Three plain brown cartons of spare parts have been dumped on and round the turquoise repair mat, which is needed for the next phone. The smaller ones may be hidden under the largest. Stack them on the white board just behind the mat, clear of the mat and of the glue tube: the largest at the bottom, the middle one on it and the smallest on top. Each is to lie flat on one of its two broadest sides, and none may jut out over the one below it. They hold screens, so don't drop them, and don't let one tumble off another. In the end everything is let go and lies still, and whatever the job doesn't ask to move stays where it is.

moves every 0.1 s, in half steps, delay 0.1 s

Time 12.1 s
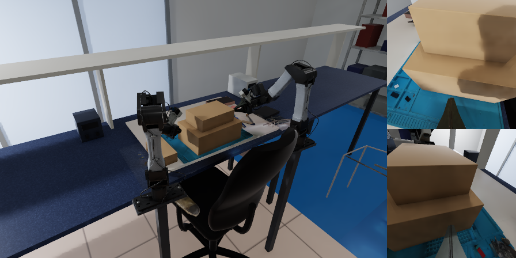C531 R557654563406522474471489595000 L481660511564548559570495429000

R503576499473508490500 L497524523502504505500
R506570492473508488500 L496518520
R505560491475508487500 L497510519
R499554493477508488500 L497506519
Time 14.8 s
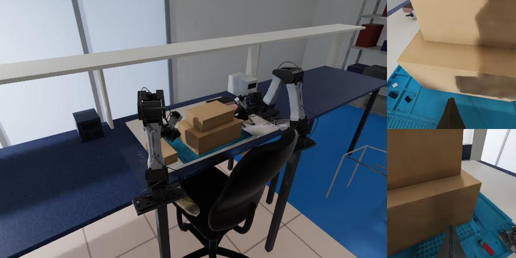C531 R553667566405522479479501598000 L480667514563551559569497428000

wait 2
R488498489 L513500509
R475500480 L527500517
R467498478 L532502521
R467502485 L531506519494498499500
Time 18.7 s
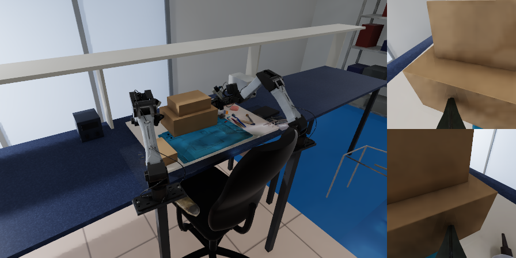C531 R520664599403522486487503599000 L453664561564525572575497434000

R416448478506478514500 L559452534516532483500
R414450479506480514500 L558458536513532484500
R408450485504480514500 L554460543513532484500
R415446477507478513500 L560456536514532487500
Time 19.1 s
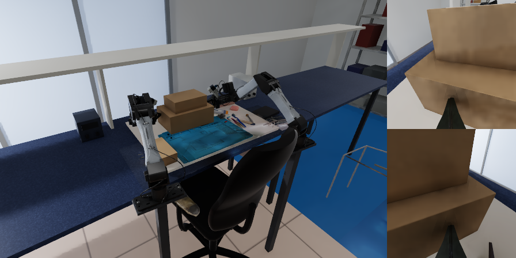C531 R514666607403523489489504599000 L447665569565519574576496435000

R412446478507478513500 L559456538513530489500
R406446484508478515500 L554460547512528490500
R415448473508478515500 L559464538511528492500
R420454464508478515500 L564468534510528494500
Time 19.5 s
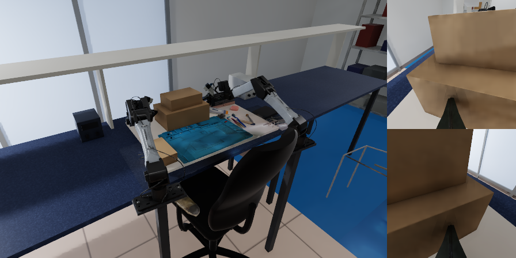C531 R507666617403523491491504600000 L441665578565514575576497435000

R420458464507476513500 L563476538509528496500
R425470453507476513500 L569488528509526496500
R436478437506476514500 L582500512508526498500
R446500426502476510500 L589520500500524496500
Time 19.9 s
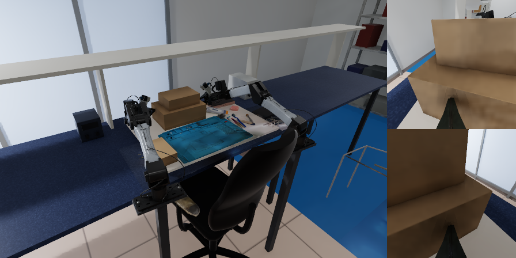C531 R503667622403522492492502600000 L437665583565511575575500434000

R450524428499478506500 L587542499494522494500
R465526454499488502500 L564542498492516494500
R478528477498496499500 L544542498491510495500
R477526479 L542542498489510494500
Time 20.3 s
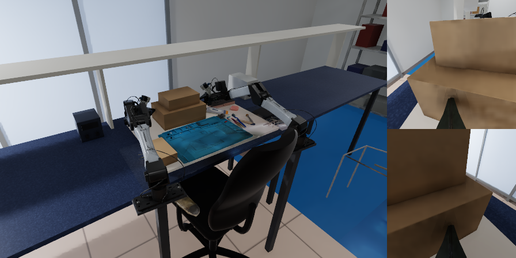C531 R503667623402520491491500600000 L437665583566509574575502433000

R487526495496500498500 L529540497489506494500
R494522506499504497500 L515540497489504494500
R501516514499506497500 L506538497489502494500
R506504523501508498500 L500536496489500494500
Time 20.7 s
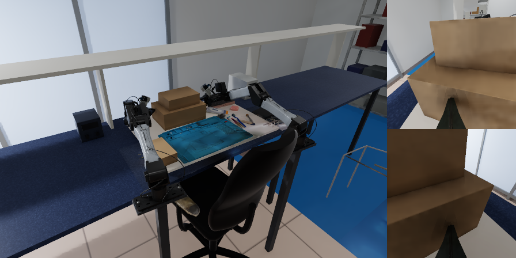C531 R503670623403521492492502600000 L437665583566509574574502433000

R511496526502506501500 L494532490489500494500
R514490528504506502500 L490524488489500494500
R515486526504504502500 L490520485491502495500
R519484528 L490516485493502496500
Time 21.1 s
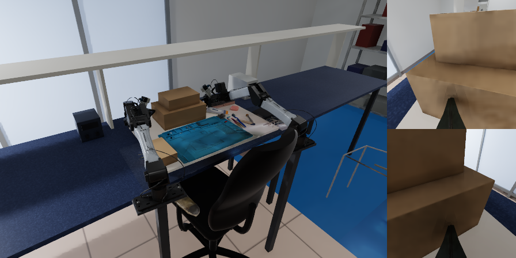C531 R504671623403523492493503600000 L437667583567510574574500433000

R522480530505504503500 L484512483493502496500
R522476530506504506500 L480510482495500497500
R520474526506502506500 L478506482
R515474519506500506500 L483506484
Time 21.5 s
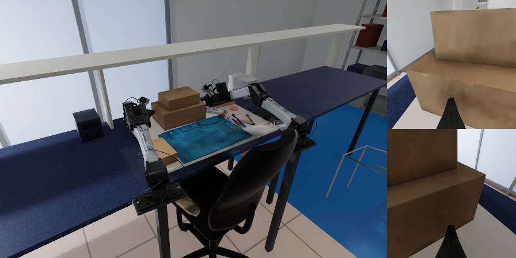C531 R506672625403524494494504600000 L436667582567510573574498432000

R510474515506500506500 L490506485
R509474514507500504500 L493506487
R507476513507500504500 L495506488
R507474513507500504500 L495506488
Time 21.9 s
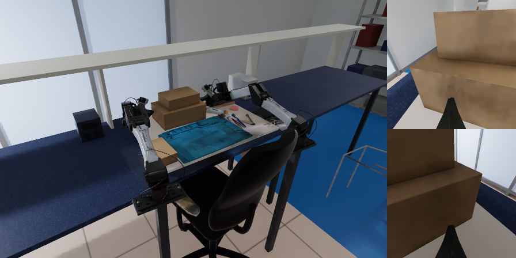C531 R506672626403523494494504600000 L435667582567510573574498432000

R507474513506500506500 L495506488
R507474513504500505500 L494504490
R505474512504500505500 L494496494
R501476507504500505500 L496490498
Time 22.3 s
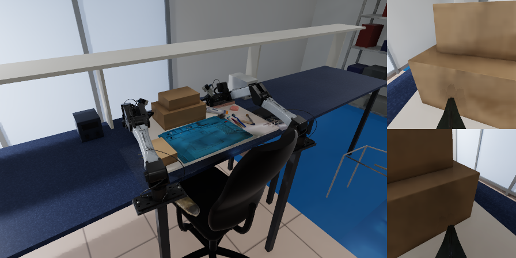C531 R507671627403523494494504600000 L434669581567511573574496433000

R496480503 L501488498
R496486500 L503488499
R496486500 L502486501
R498492499 L501484503
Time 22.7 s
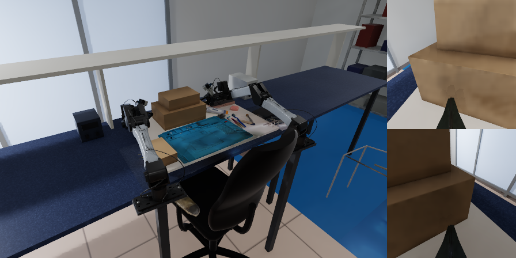C531 R508670628403522494494502600000 L434670580567511573574495433000

R498494499 L501486503
R498494499 L501492503
R498496499
R498496499
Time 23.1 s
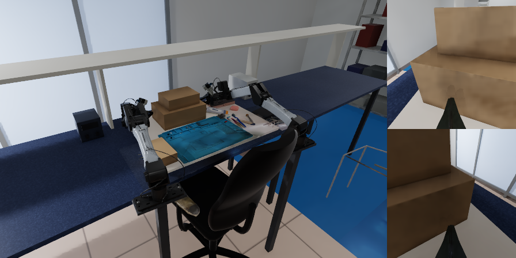C531 R508669628403522494494502600000 L434668580567511573574496433000

R498496499
R498496499
R500496500
hold
R500496500
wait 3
R516482504 L497500471487496495500
R533468506 L497500442473492490500
R529468504 L494498447479492493500
R545458506 L484492441482488495500
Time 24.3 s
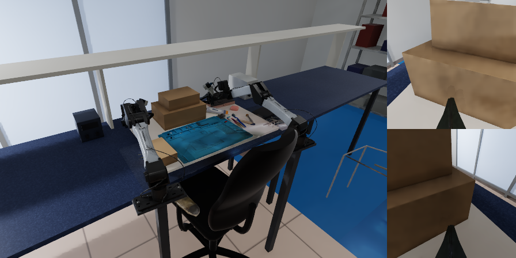C531 R509667628403522494494502600000 L436668575568515572574487434000

R555460502 L481506429474486493500
R556470498 L482516427471486491500
R558468493 L480510426473486495500
R560470485 L482508420473486495500
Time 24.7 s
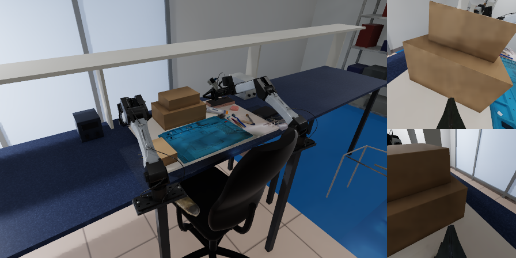C531 R516659628402521495495502600000 L434666564565521573575475440000

R560474482 L482508418473486495500
R560474477501498498540 L481508417475486496500
R562476474501498498540 L481510413473486495500
R561478471503498499540 L484512410473488495500
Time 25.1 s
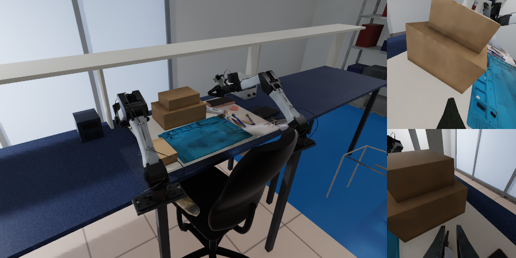C531 R525653626402521494495503600028 L433664551563529572577461449000

R562480469503498499540 L484512410473488495500
R561484467501498498540 L485512408475488496500
R561486467501498498523 L486514407475488496500
R562486465501500498508 L488516408473490495500
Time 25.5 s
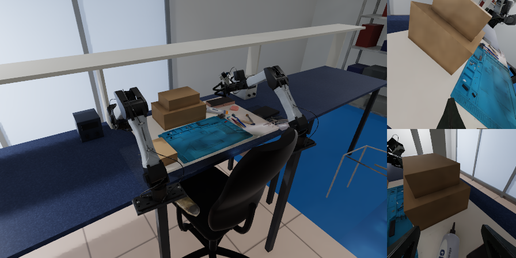C531 R534648622402521495495502600087 L431663536560537571577449461000

R562486465 L491518407472490497500
R559488466 L492518409474490498500
R555490468 L494520409472490497500
R554494470 L495522407471490496500
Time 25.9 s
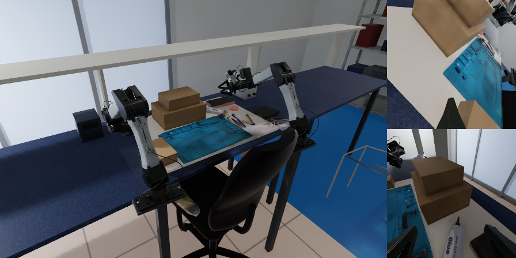C531 R543643617402521496496500600092 L430662521559545567576440474000

R549498472 L497524412473492495500
R546500473 L500528411472492494500
R543502475 L503532409469492495500
R536506479 L506532421473492495500
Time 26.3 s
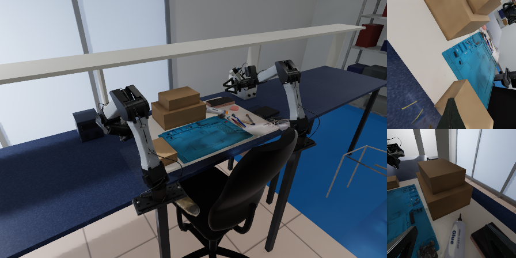C531 R550638614402521496496500600092 L430662507558552563573433489000

R525512484 L508536421469492495500
R516518486 L517540414463490489500
R511524488495498497500 L514538431470492493500
R511524488493498496500 L517546434468492492500
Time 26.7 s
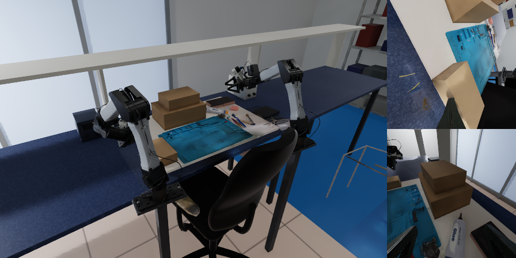C531 R552636613402520496495498600092 L431664496557559557570429503000

R510524490493498496500 L527550433461490488500
R510524490495498497500 L525546441466490487500
R508518493 L526548451466490487500
R505512496 L529548459466488487500
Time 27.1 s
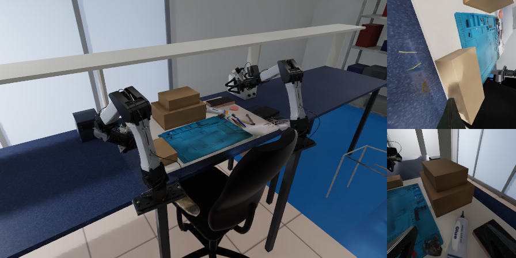C531 R553639612402521494494500600092 L433668488557564551568428515000

R501504498 L535550460465488486500
L530542466470490488500
L525538475475492491500
L526536482480494491500
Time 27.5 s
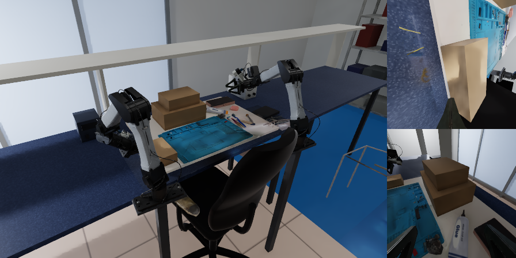C531 R553639612402521494494501600092 L436672484558567546563427527000

L529536484480494491500
L529534484480494491500
L527534483480494491500
L527534483482494491500
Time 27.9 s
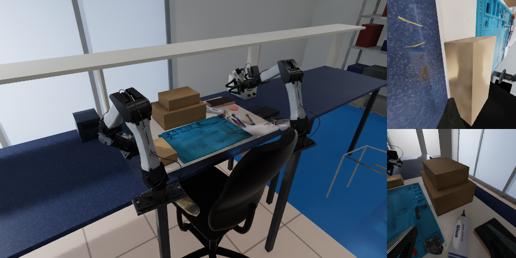C531 R553639611402521494494501600092 L438675483558569543561428533000

L527534483482496491500
L525530484482496491500
L520528484486498492500
L517526484488498493500
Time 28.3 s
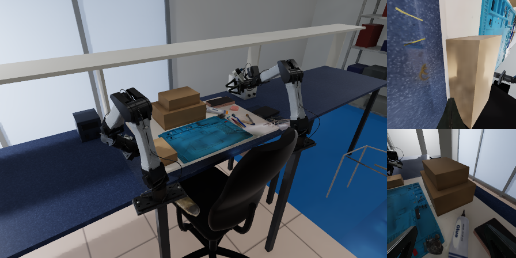C531 R553639611402521494494501600092 L440676483558570542560428536000

L518526483488498493500
L518526483488500493500
L518524483488500493500
L514520487491500495500
